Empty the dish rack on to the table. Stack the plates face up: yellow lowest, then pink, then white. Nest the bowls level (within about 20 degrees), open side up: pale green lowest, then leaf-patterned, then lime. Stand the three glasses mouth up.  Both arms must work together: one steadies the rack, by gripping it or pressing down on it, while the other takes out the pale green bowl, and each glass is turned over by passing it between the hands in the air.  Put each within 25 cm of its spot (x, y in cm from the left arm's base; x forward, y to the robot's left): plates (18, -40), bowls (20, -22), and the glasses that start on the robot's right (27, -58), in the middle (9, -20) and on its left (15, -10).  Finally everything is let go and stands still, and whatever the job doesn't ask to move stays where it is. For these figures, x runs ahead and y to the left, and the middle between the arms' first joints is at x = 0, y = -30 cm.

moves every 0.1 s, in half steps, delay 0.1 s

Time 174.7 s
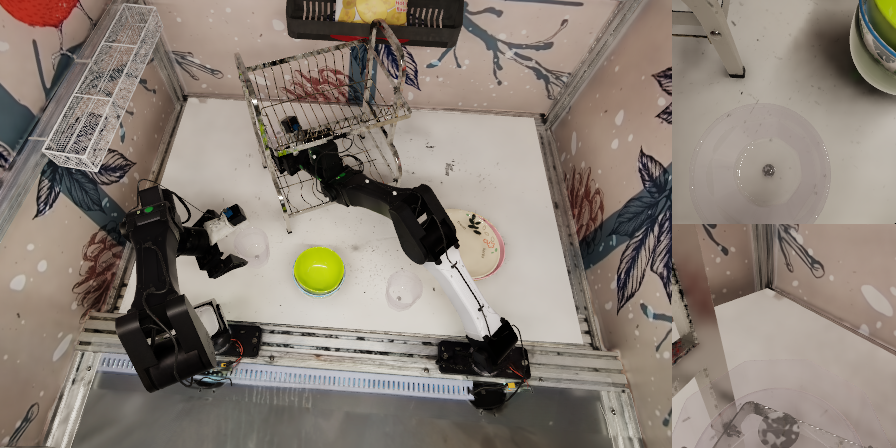C562 R468710420431521570571499570072 L454712342556577531547501412089

R500490502
hold
hold
R500504500
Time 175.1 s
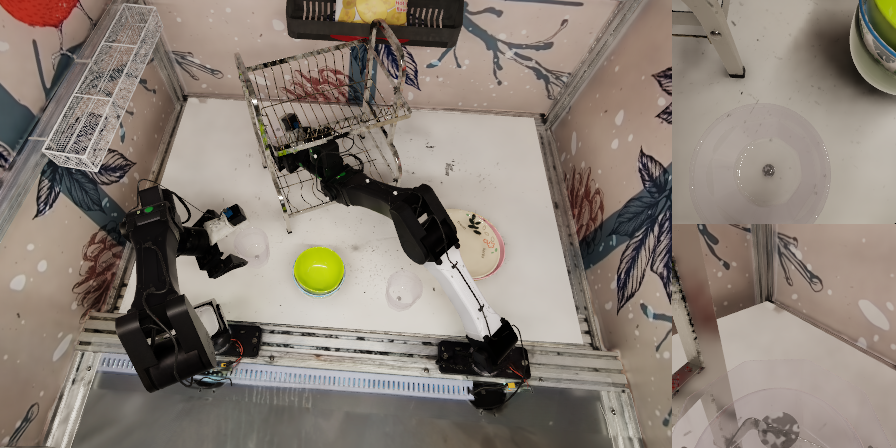C562 R468708421431519570571499570072 L454712342556577531547501412089

R500504500
R500504500
R500504500
R500504500
R500504500
R500504500
R500504500
R510502493 L520488494512504497500
R517502485 L539478489524508496500
R530500472 L559470483536512493500
R536486467 L569472479539514489500
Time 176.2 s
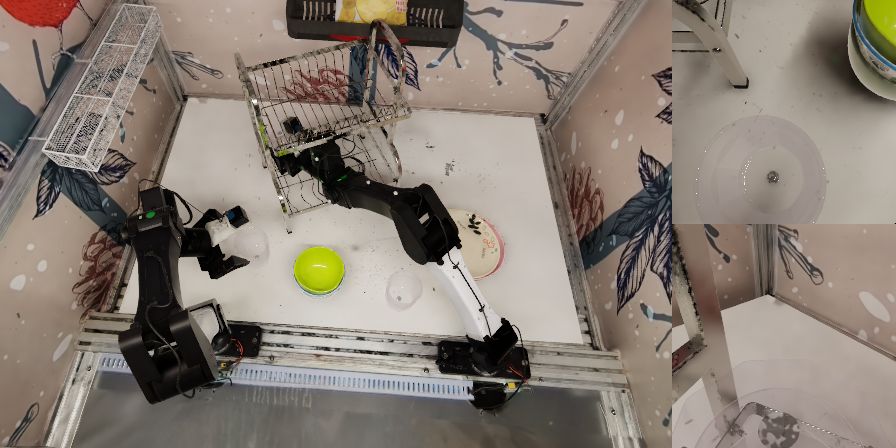C562 R470712418431521570571499570072 L458709340557573538543513411089

R543474463 L567472485539514485500
R547466462506500506490 L565470491541512483500
R551468460506500506490 L564468497543512483500
R553474458506500506490 L564466499545512484500
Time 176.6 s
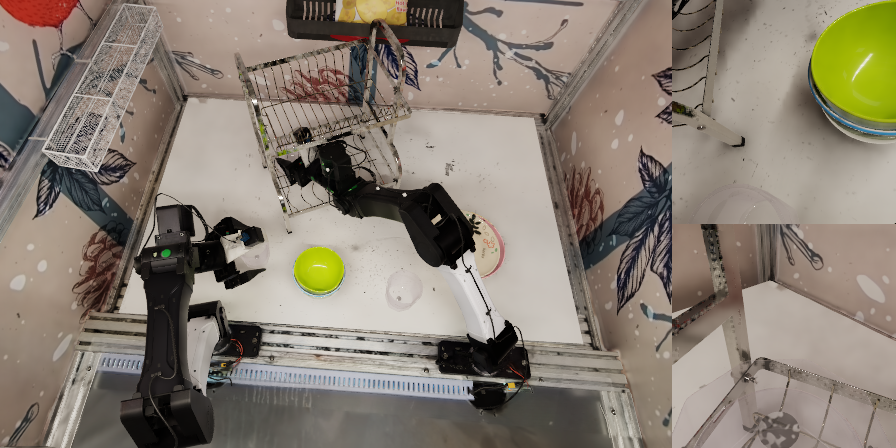C562 R476711411431522569571499570072 L468704336564562546535530411089

R553480456504500506490 L561460505547510484500
R555484454 L555458514549506484500
R557474455 L546456523551500486500
R557464457 L542454529553498486500
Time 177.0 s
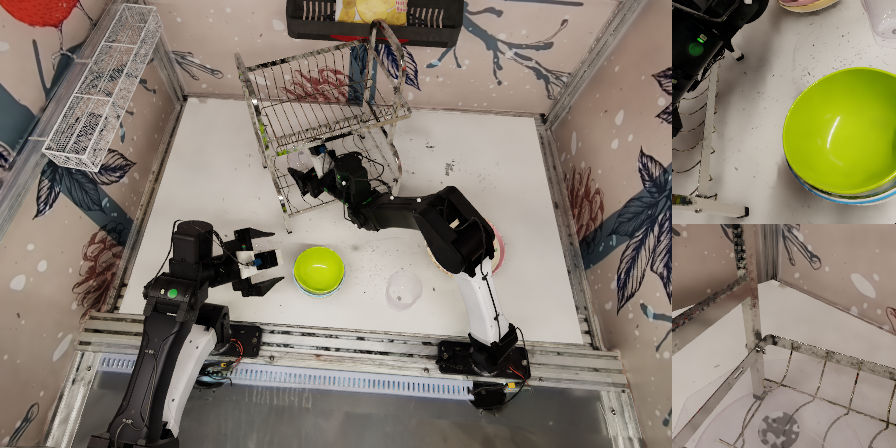C562 R486709400431521570571499570072 L481700331576544547524549416089

R557452457 L541448533555494484500
R555446458 L541446533557494484500
R540462469 L527448536547488484500
R540472469 L525444536547488482500
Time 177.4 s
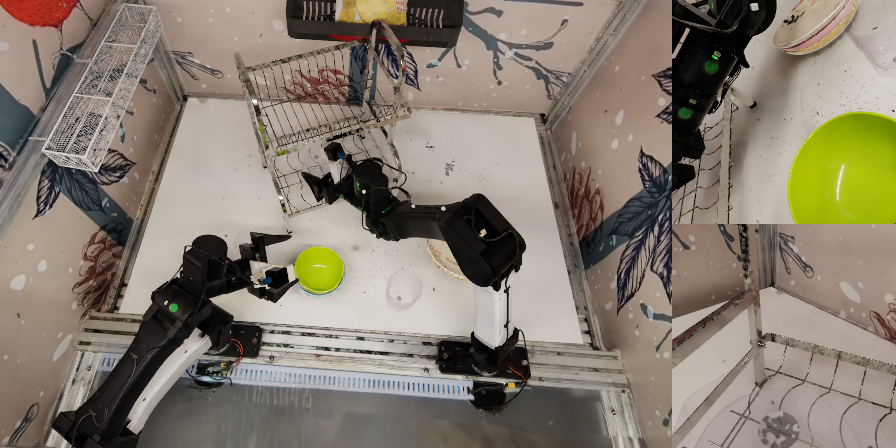C562 R495698393432517571572499570072 L489697329583531547518564426089

R545484462 L529440534550488478500
R543500465496498494490 L526446528547490480500
R547496462496498494490 L530440522548494478500
R549498458494498494490 L530430522554494476500
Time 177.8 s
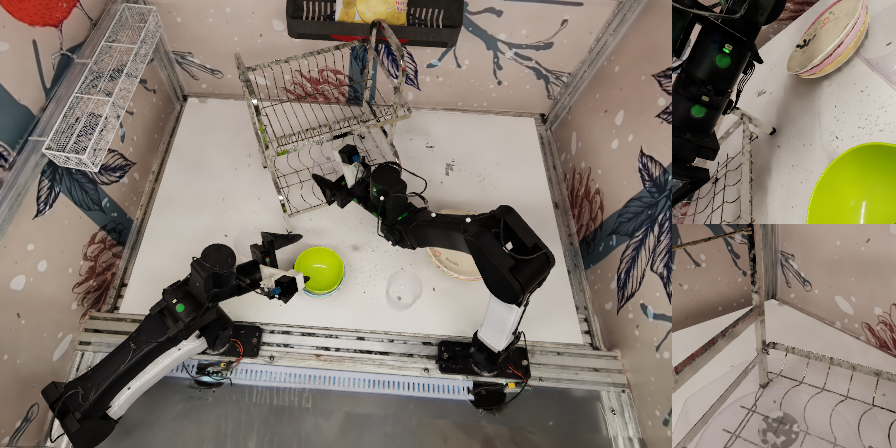C562 R501692387431514571571499570072 L494695329585521548519573434089

R545512462491498493490 L526436520548494478500
R547516458491498493490 L529436512548496478500
R551520456491498491490 L529430508550496478500
R545532460489498489490 L525434506544496478500
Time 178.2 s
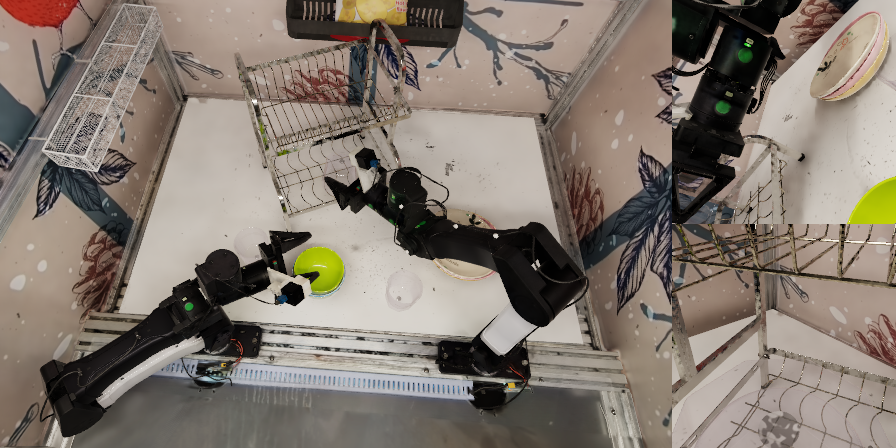C562 R508686380431512571571499570072 L499692329588509547520582447089

R543526459481498493490 L526430502546496476500
R543522455476498498490 L530424500550498474500
R544526446464498503490 L539420489554500474500
R542526447454498508490 L541416487554500474500
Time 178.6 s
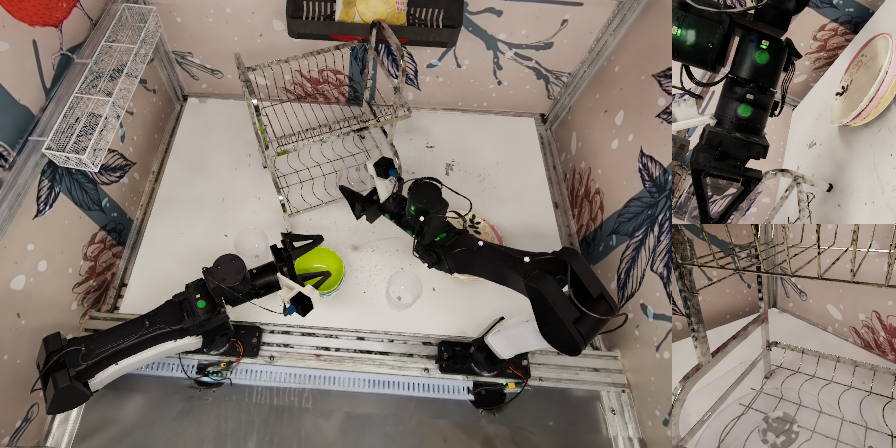C562 R517682372431511571572501570072 L506688326591499541519590460089

R532530451445498510490 L541406485556500470500
R528538452437498511490 L539400487554498468500
R522548452431498511490 L520410496542494467500
R520552452427498512490 L500412504530490468500
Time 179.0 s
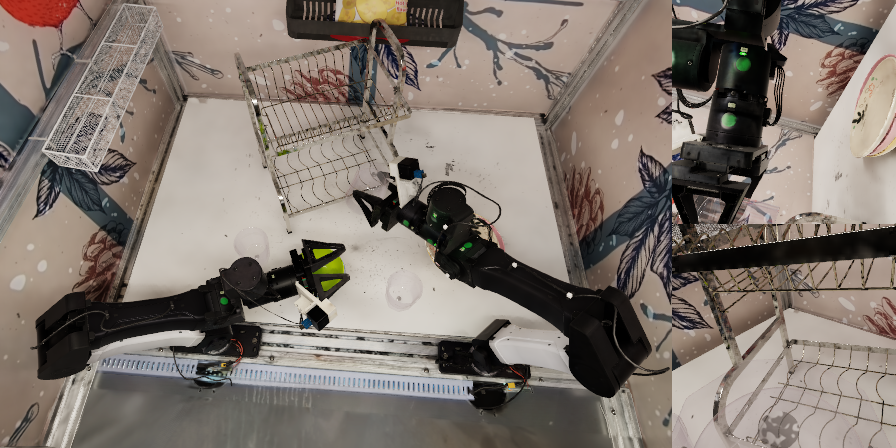C562 R523675362428514568569523568072 L517686322595492531515596479089

R517552455427498514490 L487414511521488466500
R513546457427498514490 L483422509516490469500
R511534457427498516490 L487436509510490475500
R509524457429498518490 L487446509508490477500
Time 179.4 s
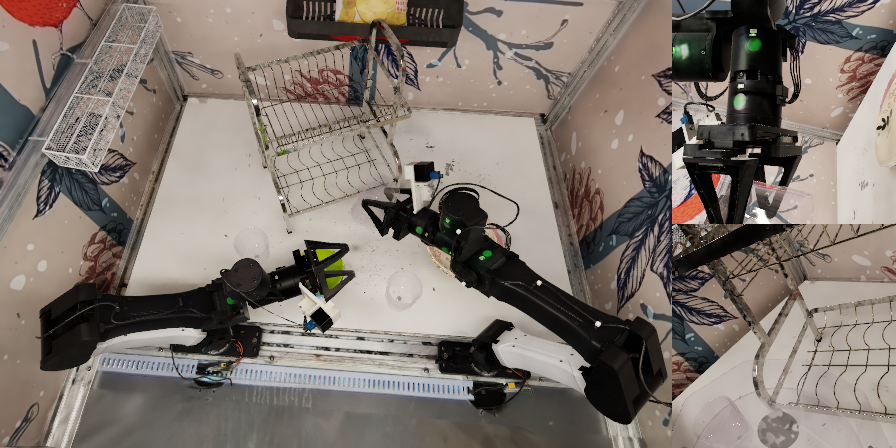C562 R527676354425524562565548559072 L516681322593484532522596485089

R507514459431498517490 L489454509507492481500
R505508459433498519490 L490462507505494484500
R505508459435498517490 L494472502503498490500
R505510459435498517490 L496482502502500494500
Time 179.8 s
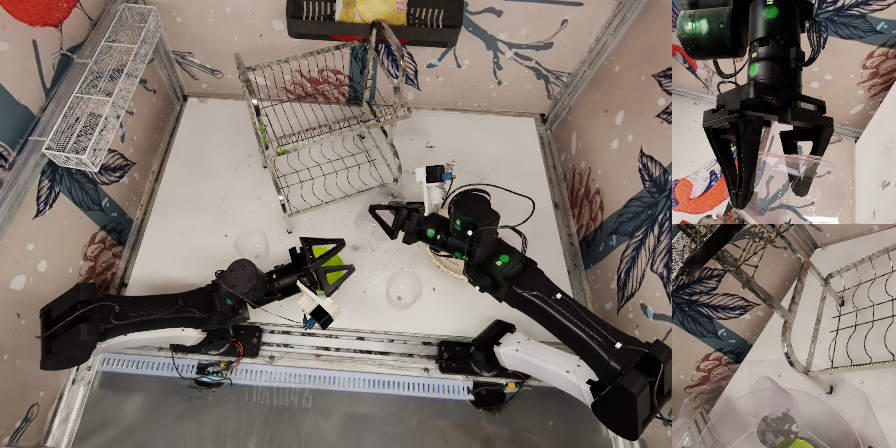C562 R529673348422528555556570544072 L515677323591477534529595488089

R505510459435498517490 L498492500
R505506459435498517490
R505504458437498517490 L502506498
R505504459437498517490 L502506498
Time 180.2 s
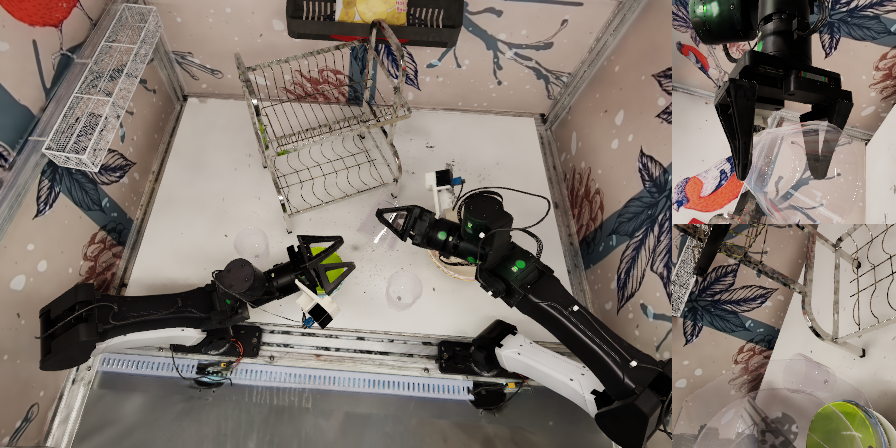C562 R531670341418531548547585526072 L515675323590474534531594489089

R502510472451498510490 L502506498
R500512476454496508490 L502506498
R498514478456496505490 L502506500
R498510478458496505490 L502506500
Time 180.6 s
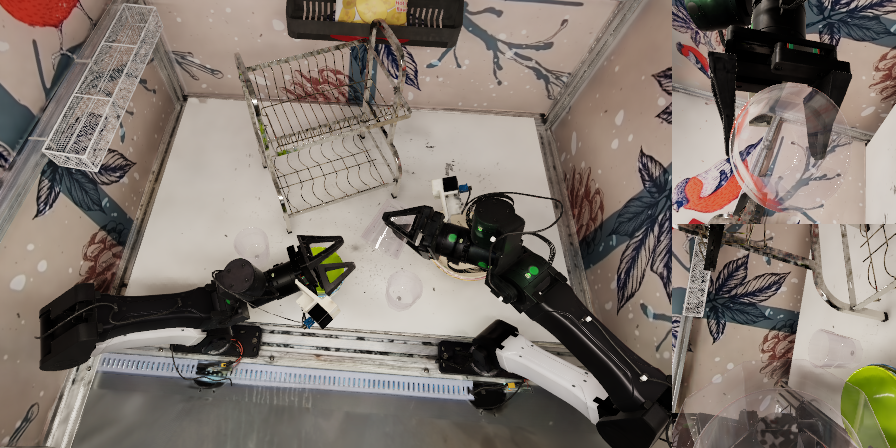C562 R532669337415531543539592510072 L515675323591474534531595489089

R497510484466496503490 L502506500
R497508486470496502490 L500506502
R497510488470496500490 L500506502
R499510486470498500490 L500506502
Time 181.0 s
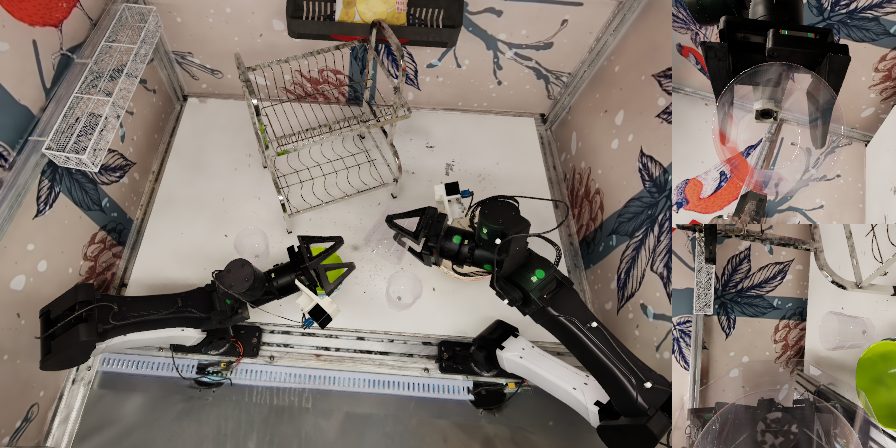C562 R533668334413531539534594501072 L515675323591475534531595489089

R499508486470498502490 L502504500
R499508486472496500490
R495512492476496498490
R494516498480496496490
